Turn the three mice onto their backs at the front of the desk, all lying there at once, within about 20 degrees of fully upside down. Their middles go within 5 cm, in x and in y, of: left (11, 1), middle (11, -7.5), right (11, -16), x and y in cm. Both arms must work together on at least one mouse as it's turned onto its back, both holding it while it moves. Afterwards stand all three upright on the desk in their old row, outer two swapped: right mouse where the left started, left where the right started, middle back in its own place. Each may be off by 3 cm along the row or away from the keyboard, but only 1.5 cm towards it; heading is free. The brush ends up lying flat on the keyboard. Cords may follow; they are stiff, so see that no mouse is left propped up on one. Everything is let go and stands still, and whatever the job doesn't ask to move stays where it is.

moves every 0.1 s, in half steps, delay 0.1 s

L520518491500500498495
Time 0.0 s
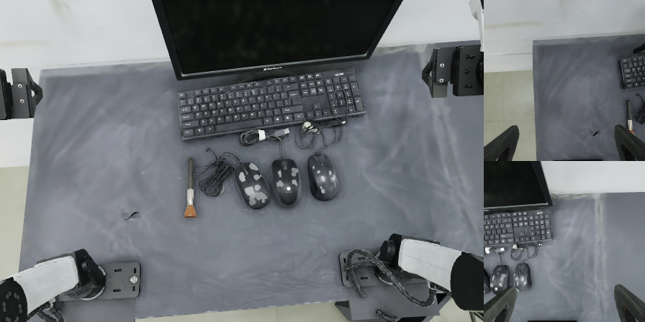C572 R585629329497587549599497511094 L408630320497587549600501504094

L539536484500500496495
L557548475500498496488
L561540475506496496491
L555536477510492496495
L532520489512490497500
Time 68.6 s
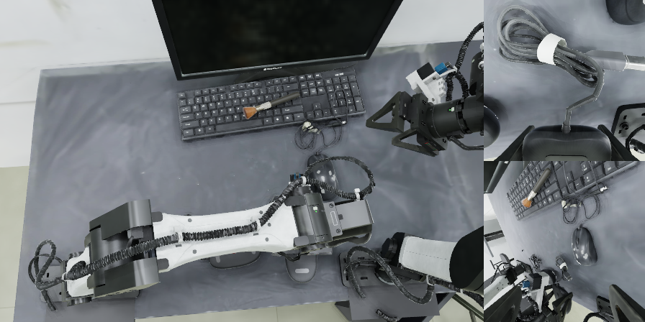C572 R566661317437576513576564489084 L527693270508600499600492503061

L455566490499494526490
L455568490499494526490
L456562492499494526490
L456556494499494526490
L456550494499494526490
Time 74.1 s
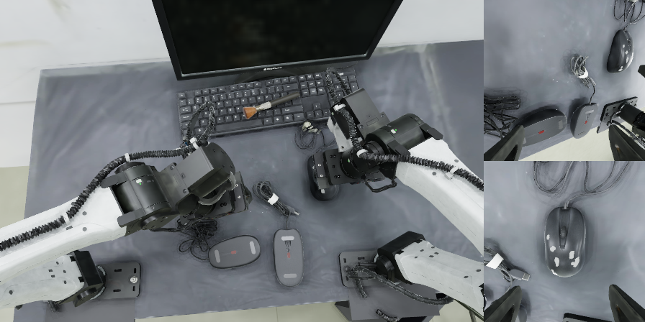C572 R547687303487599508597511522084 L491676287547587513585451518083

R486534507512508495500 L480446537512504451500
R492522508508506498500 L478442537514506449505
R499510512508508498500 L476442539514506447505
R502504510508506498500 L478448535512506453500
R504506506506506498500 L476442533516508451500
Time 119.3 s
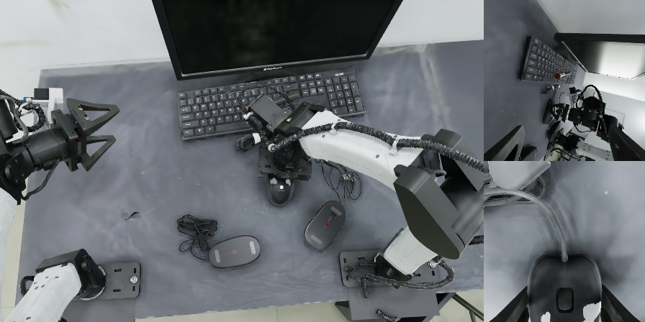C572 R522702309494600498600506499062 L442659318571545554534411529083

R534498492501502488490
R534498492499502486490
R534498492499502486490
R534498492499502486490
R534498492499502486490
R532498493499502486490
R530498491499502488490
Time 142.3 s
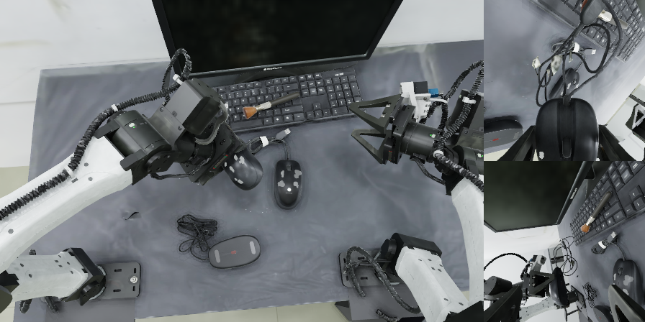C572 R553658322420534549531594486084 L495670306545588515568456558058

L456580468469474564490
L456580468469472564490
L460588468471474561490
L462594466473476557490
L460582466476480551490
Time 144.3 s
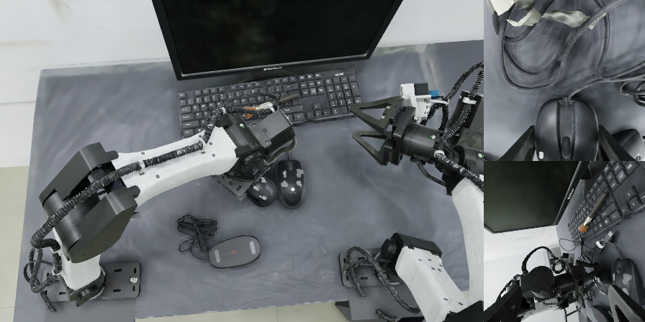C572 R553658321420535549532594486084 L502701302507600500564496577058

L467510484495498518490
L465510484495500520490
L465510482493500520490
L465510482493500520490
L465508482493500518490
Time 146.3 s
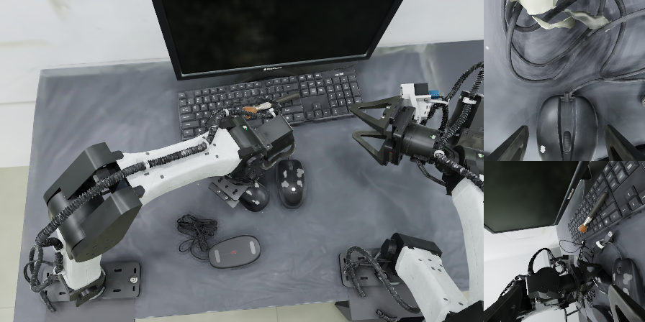C572 R553658321420535549532594485084 L498702300498600497564503577075

L502474502504500492500
L502446502509500486500
L504408502511512481500
L502376500511526479500
L498392492507540488500
L499418486506550494500
L495454476504556498500
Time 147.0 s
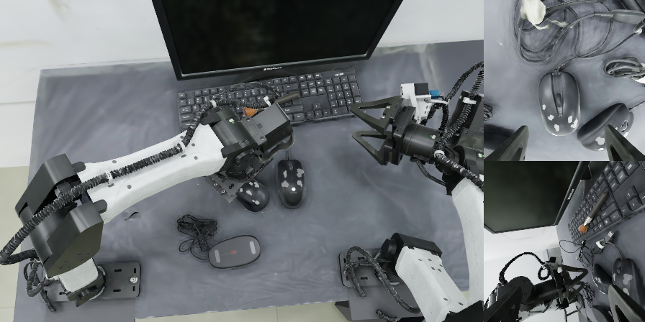C572 R553658321420535549532594486084 L499687301507600504572492569075

L495472468502560500500
L499474468504562498500
L498476466504562498500
L496480466506562498500
L494484464504562500500
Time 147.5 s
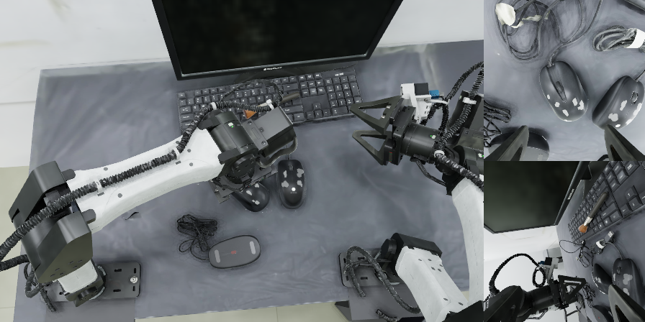C572 R553658321420535549532594486084 L499685298507600504591492541075

L494486466506562500500
L495484468506562500500
L495484468506562498500
L497484470506562498500
L495484472508562498500
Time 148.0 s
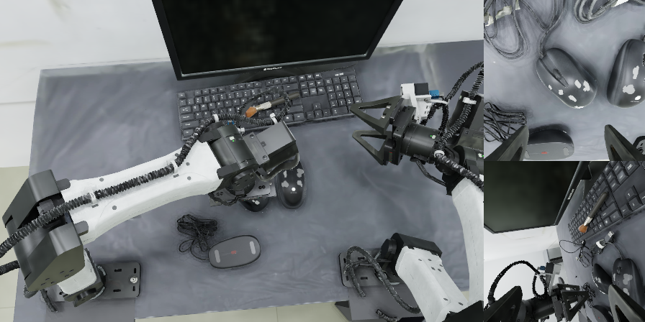C572 R553658321420535549532594486084 L499684293506600504599494508075

L497486470508564498500
L497486470508564498505
L499484474508562496505
L501484476508562496500
L501484476508562496500
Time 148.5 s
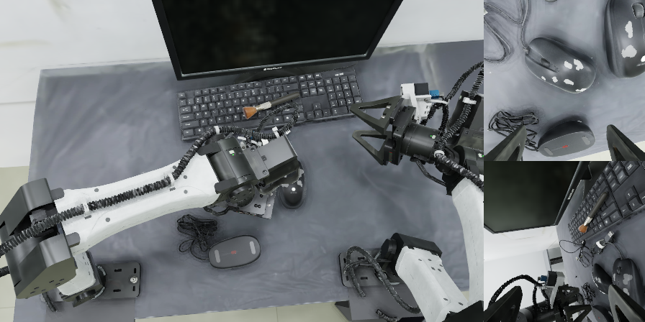C572 R553658321420535549532594486084 L499684288506600504596495473079

L501484474508562496500
L499486474508562496500
L499486474510562496500
L501486474510562496500
L503484476510562494500
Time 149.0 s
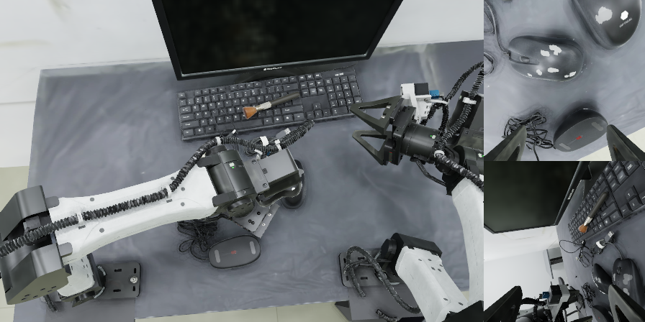C572 R553658321420535549532594486084 L499684284506600504581497442079

L503484478510562494500
L503486480510562494500
L503486478510562494500
L503488476510562494500
L505488476510562494500
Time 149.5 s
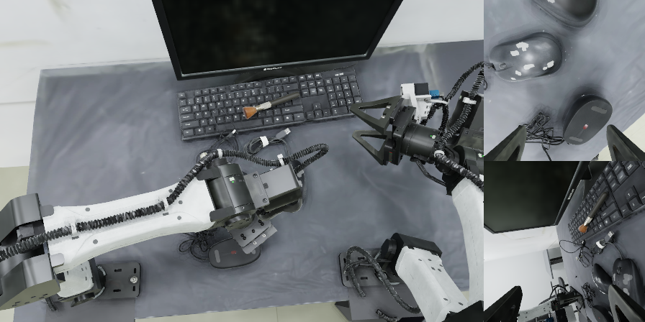C572 R553658321420535549532594486084 L500683280507600504557500418079

L507502470508556492500
L508514466508550492500
L508522466506542492500
L517514477505532488500
L523508485505524484500
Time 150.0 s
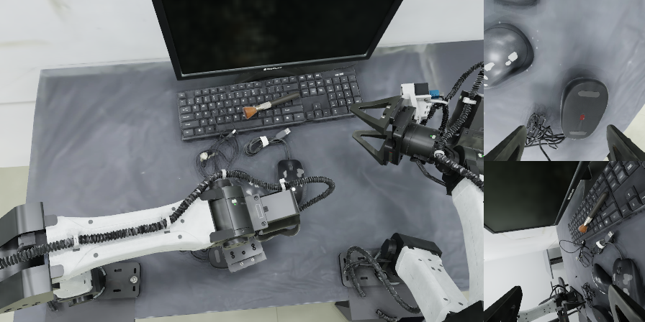C572 R553658321420535549532594486084 L498688272503600503532502405079

L524506489505518484500
L522504489505516484500
L522504489503514484500
L520502491503512484500
L520502491503512484500
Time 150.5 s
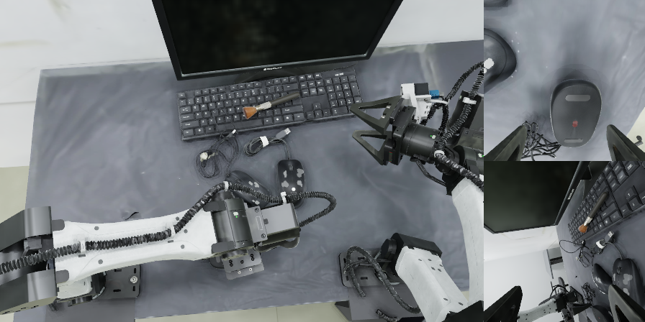C572 R553658321420535549532594486084 L499691270505600503526502403079

L522502489503512484500
L522498493503510486500
L520492497503508486500
L520492501503508486500
L518492501503506486500
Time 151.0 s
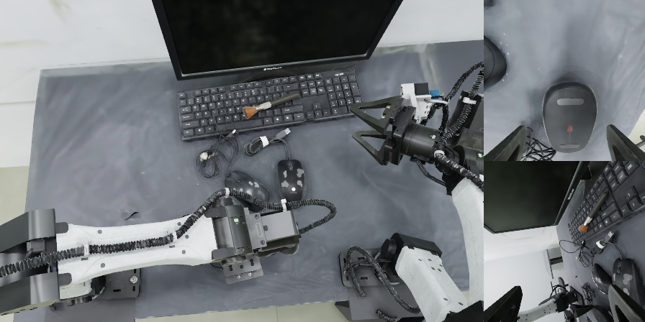C572 R553658321420535549532594486084 L499692268505600503523502403079

L518492501503506486500
L516492501503506486500
L514490501501506488500
L512490501502504490500
L508492502500502494500
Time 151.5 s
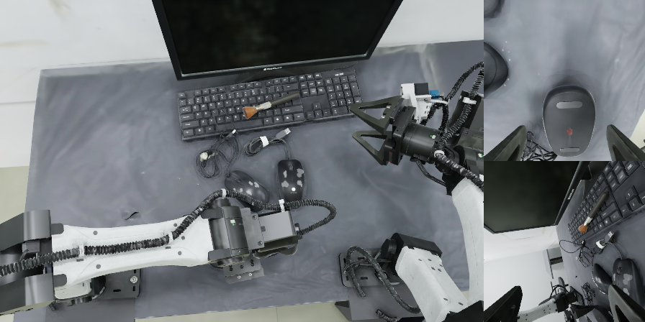C572 R553658321420535549532594486084 L501691269511599504521502402079

hold
hold
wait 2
L492510496498496504500
L486518493498492506500
L486532493497492512500
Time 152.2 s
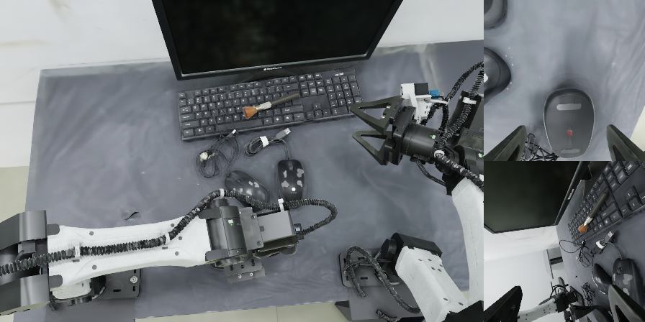C572 R553658321420535549532594486084 L501692268511599504520502402079

L492536494497492514500
L498540494497494514500
L498538494497494514500
L500534496497494512500
L500530496496494510500
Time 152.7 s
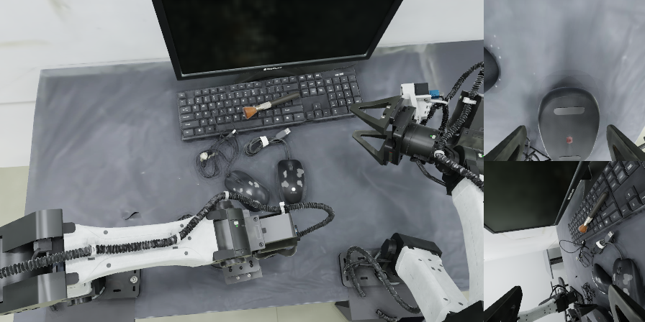C572 R553658321420535549532594486084 L499696268506600503521502402079

L502532496497494512500
L502534498497494512500
L502534498497496512500
L504528498496496510500
L506520498498496508500
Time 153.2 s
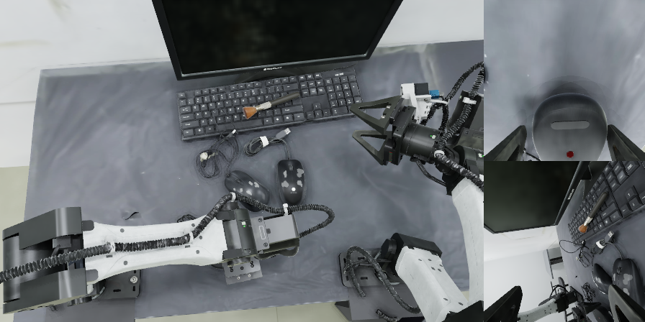C572 R553658321420535549532594486084 L499700268500600502522502402079

L506516500498496506500
L508512500498496506500
L508510500498496504500
L508510500500496504500
L508508500500496504500
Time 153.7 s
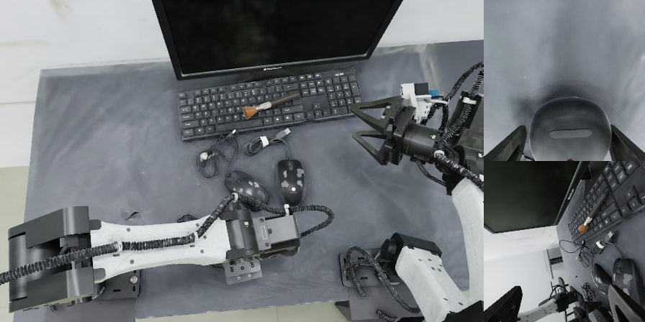C572 R553658321420535549532594486084 L499701268500600502522502402079

L508508500
L506504500
hold
hold
hold
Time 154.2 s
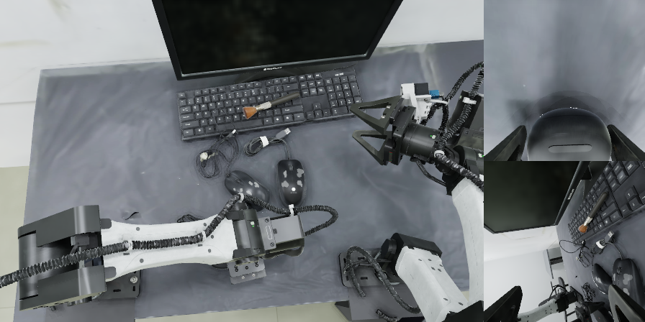C572 R553658321420535549532594486084 L500702268499600502523502403079

L496500498
L496500498
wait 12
L498500500500500502468
L498500500500500500468
L498500500500500500483
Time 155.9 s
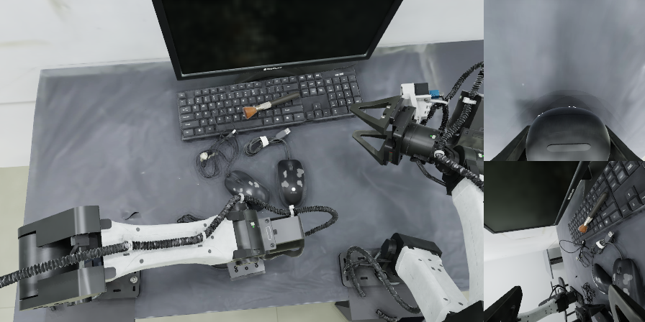C572 R553658321420535549532594486084 L500702268498600501523502403061

L500500500500500500487
L500500500500500500487
L500500500500500500487
L500472500502500490490
L502444500503500480490
L502420502515508471490
L500404504524518467490
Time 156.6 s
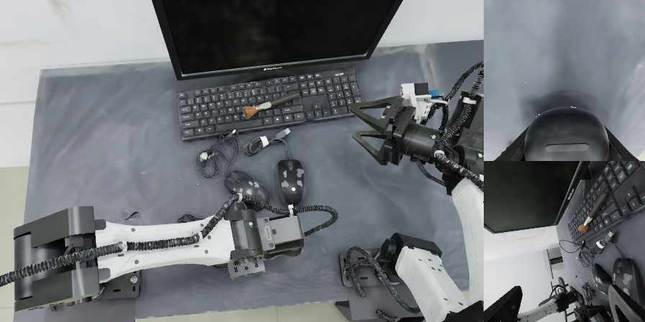C572 R553658321420535549532594486084 L501697268505600503523502403061

L496412506533526470490
L495426514539530474490
L495436520543532476490
L497434522545532476490
L505428524547534472490
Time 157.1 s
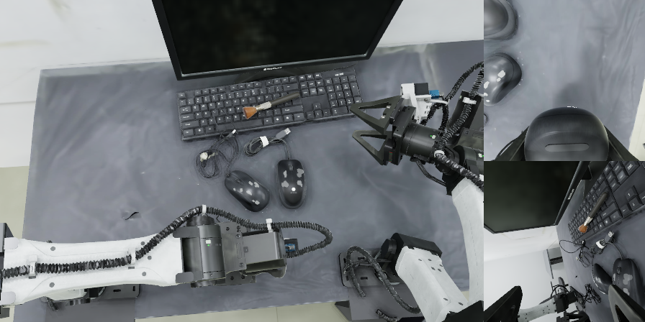C572 R553658321420535549532594486084 L499682267521596518507517402061

L513422525549534468490
L517420527548534466490
L523418527548532464490
L527416525548532462490
L527412525550532460490
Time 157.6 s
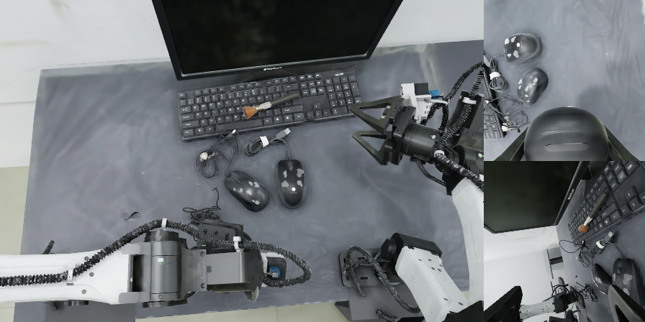C572 R553658321420535549532594486084 L499670268539586533490539409061

L529410525550534460490
L529408527550532458490
L534412532550532458490
L534418536548532456490
L536422544548534456490
